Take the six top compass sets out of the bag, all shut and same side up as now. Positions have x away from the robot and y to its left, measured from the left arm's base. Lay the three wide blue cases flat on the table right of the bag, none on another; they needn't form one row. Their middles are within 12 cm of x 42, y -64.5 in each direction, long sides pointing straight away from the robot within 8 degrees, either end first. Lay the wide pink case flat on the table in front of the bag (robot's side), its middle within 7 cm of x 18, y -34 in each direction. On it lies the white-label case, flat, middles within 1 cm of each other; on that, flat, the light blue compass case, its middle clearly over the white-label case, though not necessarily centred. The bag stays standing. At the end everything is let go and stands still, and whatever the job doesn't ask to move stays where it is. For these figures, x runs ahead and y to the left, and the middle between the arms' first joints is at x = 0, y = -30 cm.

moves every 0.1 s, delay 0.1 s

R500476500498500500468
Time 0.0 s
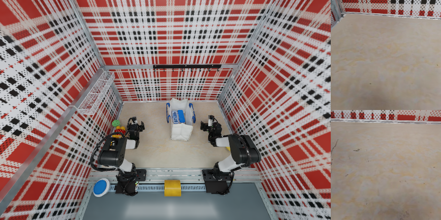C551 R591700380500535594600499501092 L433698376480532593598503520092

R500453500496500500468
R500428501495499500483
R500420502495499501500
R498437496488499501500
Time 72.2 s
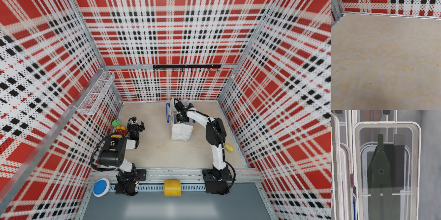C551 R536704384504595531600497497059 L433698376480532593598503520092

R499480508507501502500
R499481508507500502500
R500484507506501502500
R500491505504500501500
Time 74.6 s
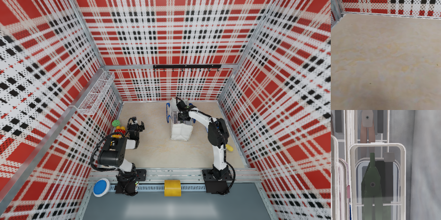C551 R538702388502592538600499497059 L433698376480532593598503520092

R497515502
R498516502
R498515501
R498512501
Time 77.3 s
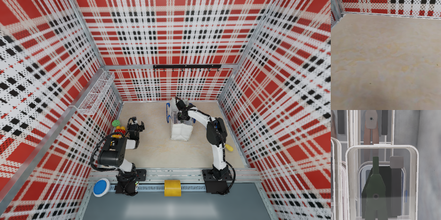C551 R538702389502593536600499498049 L433698376480532593598503520092

R499489498
R498488499
R498488500
R498488501503500501490
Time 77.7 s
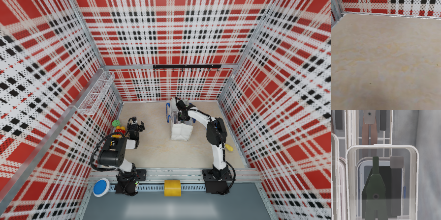C551 R538702388502594534600498498049 L433698376480532593598503520092

R499489502503500501490
R500489502503501501490
R500490502503501501490
R500490502503500502490
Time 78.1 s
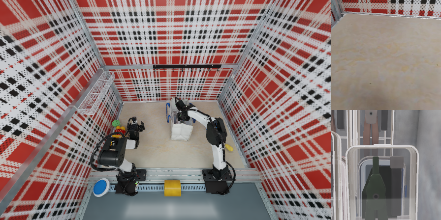C551 R538702388503594535600498498049 L433698376480532593598503520092

R499491501
R499494501
hold
R500504500
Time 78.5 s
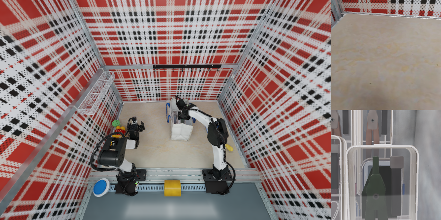C551 R537698388502593537600499498049 L433698376480532593598503520092

R500506500
R500506500
R501506499
R501506498
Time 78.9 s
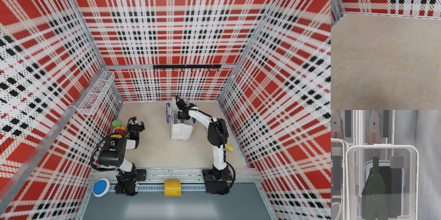C551 R537698388501592538600500498049 L433698376480532593598503520092

R501505498
R500504498
R499502499
R499502499
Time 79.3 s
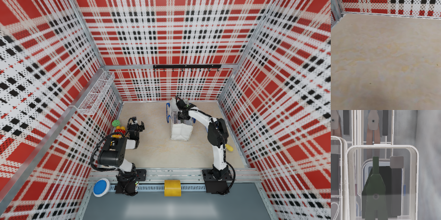C551 R537699388501593538600500498049 L433698376480532593598503520092

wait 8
R496479498
R490456496
R487435494
R486429490
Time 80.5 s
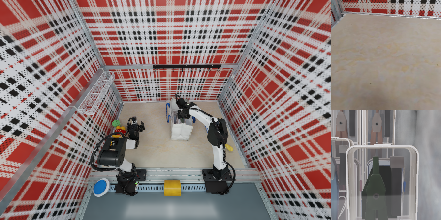C551 R535690389500592539600501499049 L433698376480532593598503520092

R495437479499498499490
R503447473499495498490
R511451466501491498490
R512441464506487501490
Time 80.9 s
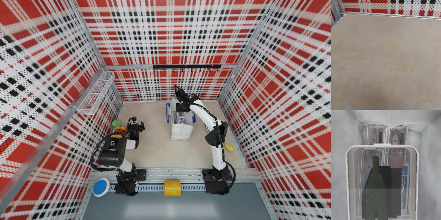C551 R531669387495590544600504503049 L433698376480532593598503520092

R512434455510483504490
R513436447512480506490
R511455446508479503490
R507472453506478501490
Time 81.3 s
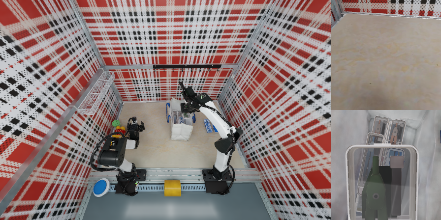C551 R536652372486587548598505518049 L433698376480532593598503520092

R502485463503480499490
R502495463501481498490
R504496460501481498490
R507495454501481499490
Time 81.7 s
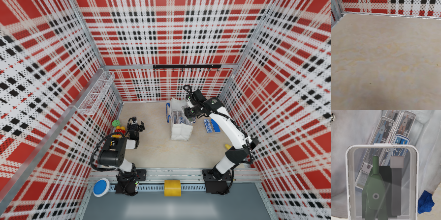C551 R539648359479586546593504537049 L433698376480532593598503520092

R505492465502485500490
R505495465502485500490
R505503463501483499490
R506509460499482498490
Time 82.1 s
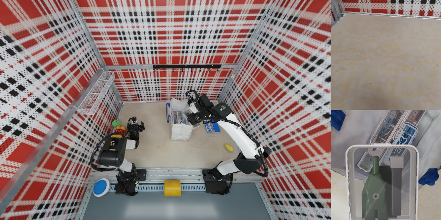C551 R542647348474586544587501550049 L433698376480532593598503520092

R506511460500481498490
R505514462501481499490
R504518465500483499490
R502523472500486500490
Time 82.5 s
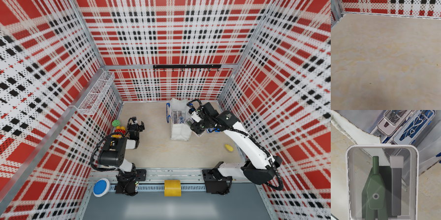C551 R546653335470588536577499564049 L433698376480532593598503520092

R499527479501489501490
R499533481500490501490
R496521488501493502490
R494521493502494503490
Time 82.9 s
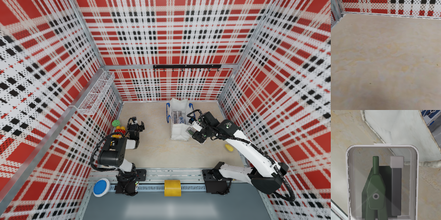C551 R549664326470591530569499572049 L433698376480532593598503520092

R493525496503494503490
R495536494501494502490
R494525496501495502490
R492523499502494503490
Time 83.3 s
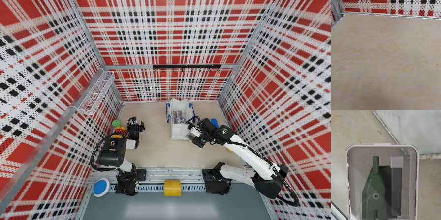C551 R549675323471592527566499575049 L433698376480532593598503520092

R492525499503494504490
R494535496501493503490
R494525497501495503490
R492524499502494504490
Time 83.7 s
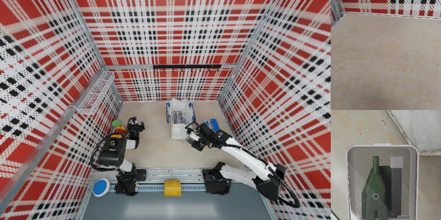C551 R550687321472593524563499578049 L433698376480532593598503520092

R491526499503494504490
R493536496501493503490
R493526497501495503490
R492525499502495504490
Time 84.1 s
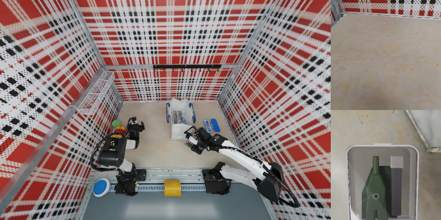C551 R551698319472594521559499581049 L433698376480532593598503520092

R491528500502494504490
R493536497501494503490
R493528497500494502490
R491523500501495503490
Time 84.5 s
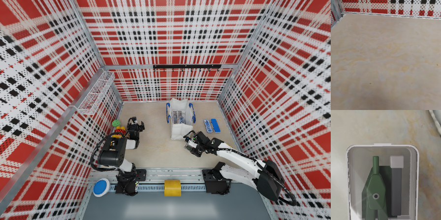C551 R551709317472594519556499583049 L433698376480532593598503520092

R490519503502496504490
R492521501501497504490
R493519500501497503490
R492514501501498503490
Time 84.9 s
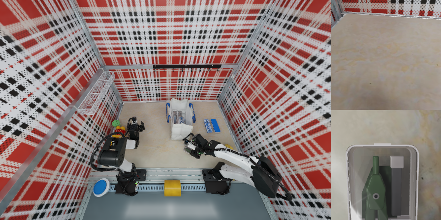C551 R551716316472594518553499585049 L433698376480532593598503520092

R492511502501498504490
R493509501501498503490
R494509500500499503490
R495509500
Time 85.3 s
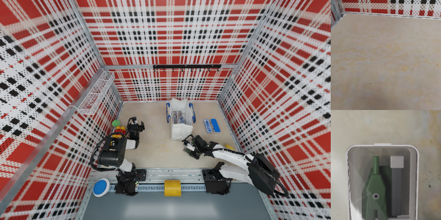C551 R550720317471594519552499585049 L433698376480532593598503520092

R495509500
R496508499
R496505499
R498505497
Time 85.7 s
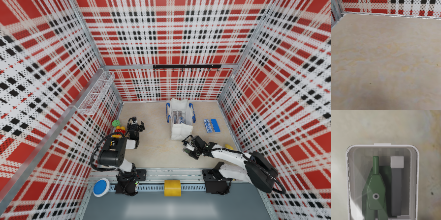C551 R550722317470593520552499585049 L433698376480532593598503520092

R498504497
R498504497
R498504497
R498504497
R498504496
R499504496
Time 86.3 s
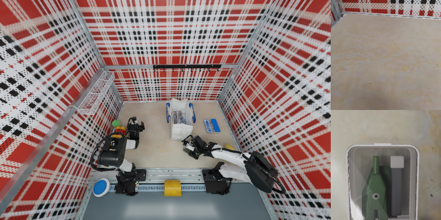C551 R549722318469593520552499585049 L433698376480532593598503520092

R500504495
R500504495
R500504495
R500504495
R500504495
R501503497498500500490
R501501499499500500490
R501501498499500500514
R501501498499500500514
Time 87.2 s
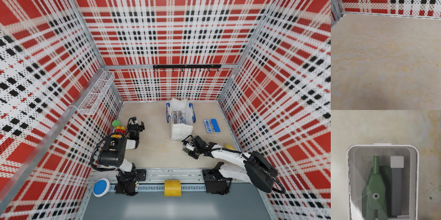C551 R549722318469593521552499585050 L433698376480532593598503520092

R501501498499499500511
hold
hold
hold
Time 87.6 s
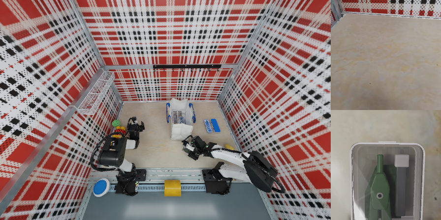C551 R549723317468593520551500586061 L433698376480532593598503520092

R503488499
R505477497
R508456496
R509439497
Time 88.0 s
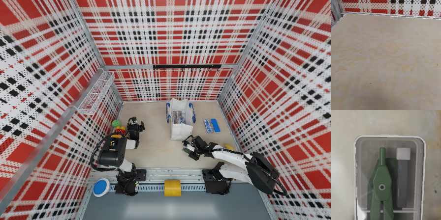C551 R550720317468593519551500586061 L433698376480532593598503520092

R507430503499503500500
R505432506497505499500
R503435510495507498500
R502437512495508498500
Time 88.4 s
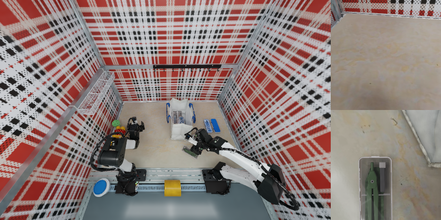C551 R549697322464590525554497584061 L433698376480532593598503520092

R501437513495509498500
R501436514495510499500
R500437516496511500500
R500438519496511500500
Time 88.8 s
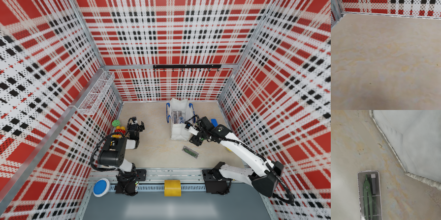C551 R546675329465589528559498581061 L433698376480532593598503520092

R497444526496513500493
R495449532496515501493
R494465534495518502500
R495476533495520502500
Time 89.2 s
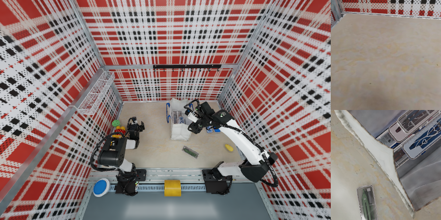C551 R541656341464588531567501574055 L433698376480532593598503520092

R497485530495520502500
R496489533496521502500
R495493537498522503500
R493495540498522503500
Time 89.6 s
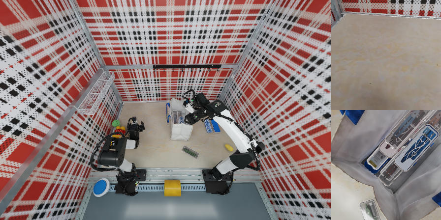C551 R537651352466588533578506562055 L433698376480532593598503520092

R493500543499524504500
R492501545500525505500
R495502538500523504500
R494506539501521504500
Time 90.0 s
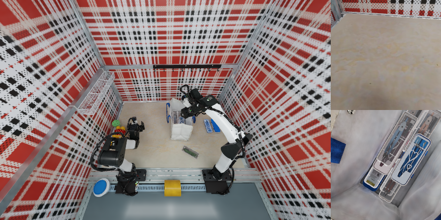C551 R533653364470589536588511546055 L433698376480532593598503520092

R493511540501519503500
R493516540500518502500
R494524537499517501500
R497529531499516500500
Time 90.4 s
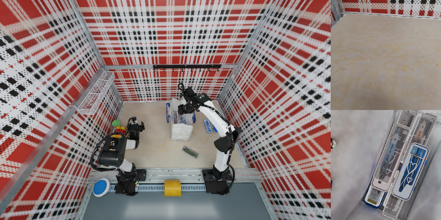C551 R529659374474589537594514532055 L433698376480532593598503520092

R499532527499516500500
R500524521500513500500
R501530520500511500500
R501534520501509499500
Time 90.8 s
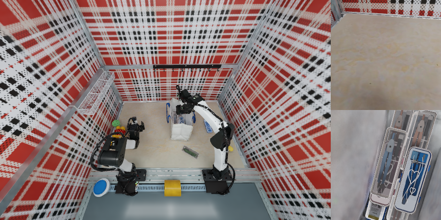C551 R527669380478591536597515521055 L433698376480532593598503520092

R502541521501509499500
R501530519502507499500
R501531520503506500500
R501531519504505500500
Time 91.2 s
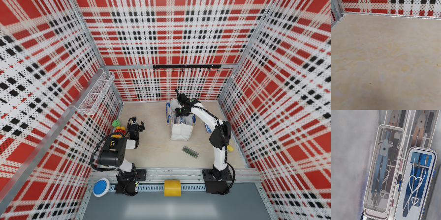C551 R527681383480592534598515516055 L433698376480532593598503520092

R502534518504504500500
R502530517504504500500
R501519516504504500500
R498514515504503500500
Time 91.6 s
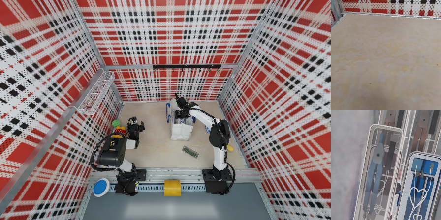C551 R527691385481592534598515515055 L433698376480532593598503520092

R497512513504503500500
R497515510503503499500
R498516508502503498500
R498515507501503498500
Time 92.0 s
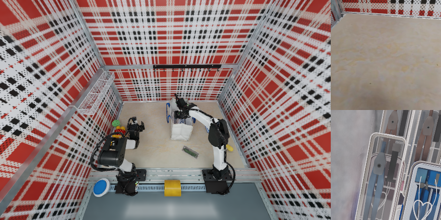C551 R526694387480591537598516515055 L433698376480532593598503520092

R499513507501503498500
R499512506501503498500
R498512505501503498500
R498511504501503498500
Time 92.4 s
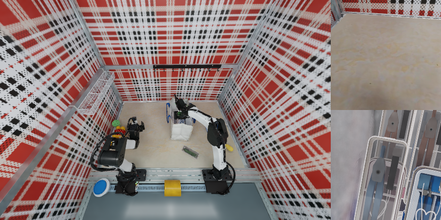C551 R525697389480591537598516515055 L433698376480532593598503520092

R499510503501503498500
R500507503501503498500
R501506503501503498500
R501505503501503498500
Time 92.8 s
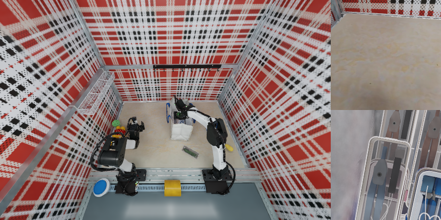C551 R525698389480591537598516514055 L433698376480532593598503520092

R502505503501503498500
R501505502
R501503501
hold
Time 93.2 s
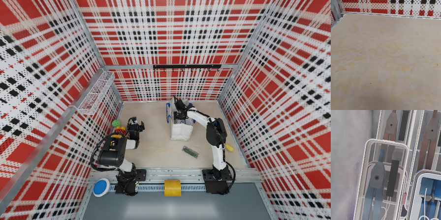C551 R525699389482591538598515513055 L433698376480532593598503520092

hold
hold
hold
R496505500
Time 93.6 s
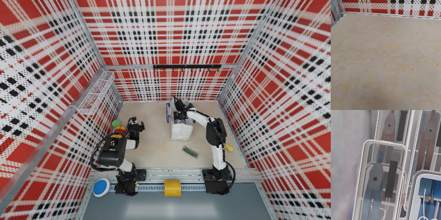C551 R525700390482591538598514512055 L433698376480532593598503520092

R492511500
R492516500
R494520501
R497513502
R499507504
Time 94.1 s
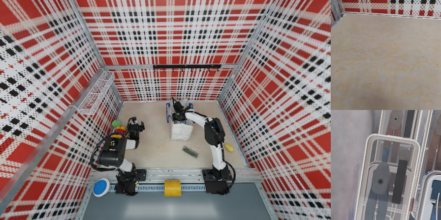C551 R523705389483591537598514512055 L433698376480532593598503520092

R500504504
R504502502501504497500
R508501500501507494500
R510500500501509492500
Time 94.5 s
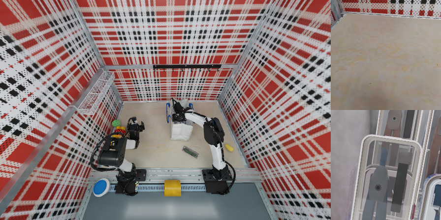C551 R523707390484591538599513511055 L433698376480532593598503520092

R511498498500510491500
R513498498500511490500
R514497498500512489500
R511497498500509492500
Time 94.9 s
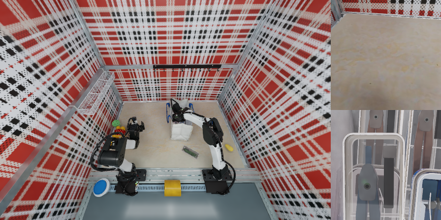C551 R526707389495591540600505502055 L433698376480532593598503520092

R508496499500506495500
R506496499499504497500
R505496500499502498500
R504496500
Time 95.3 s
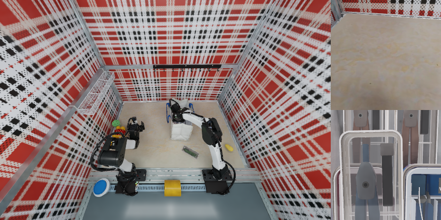C551 R527708389501591540600501497055 L433698376480532593598503520092

R503496500
R503496501
R502497501
R501498501
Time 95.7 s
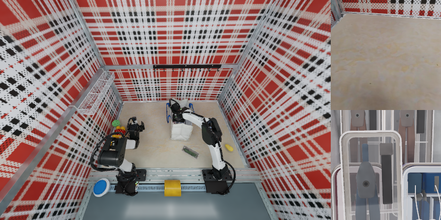C551 R528707389502592540600499496055 L433698376480532593598503520092

hold
hold
hold
R500500500501498500500
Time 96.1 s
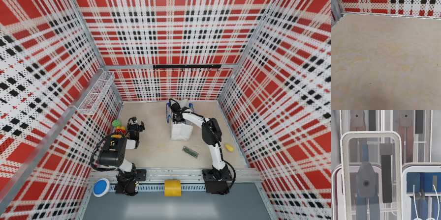C551 R528707389503592540600499496055 L433698376480532593598503520092

R499500500501495500500
R499500500501496500500
R499501500500496500500
R499500499500497501477
R499500499500497501477
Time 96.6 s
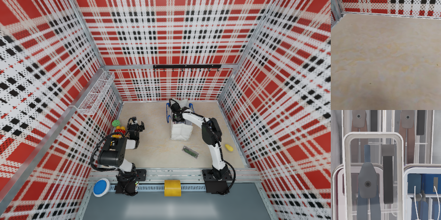C551 R528707389502592540600498498050 L433698376480532593598503520092

R499500499500497501487
R499500499500498501490
R499500498500499501490
R499500498500499501490
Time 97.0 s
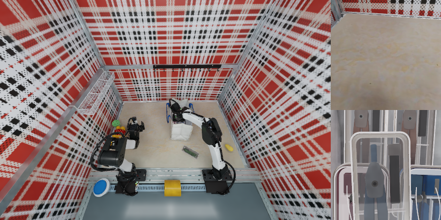C551 R527707389502591540600498500042 L433698376480532593598503520092

R500493497
R500485496
R501478495
R502471493
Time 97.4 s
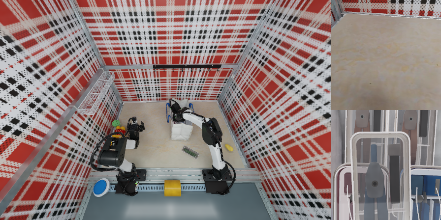C551 R527707389501591541600498500042 L433698376480532593598503520092

R502471495
R501472498
R499473501503501502490
R498474503504501502490
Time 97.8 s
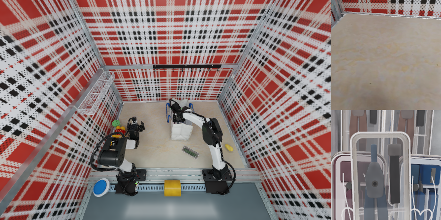C551 R528706386502593537600497501042 L433698376480532593598503520092

R498474504504501502490
R498476504505501502490
R499484503503501502490
R501495501
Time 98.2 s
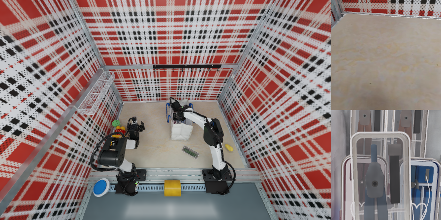C551 R528700387500592540600499501042 L433698376480532593598503520092

R501503500
R501506500
R501506500
R501506501
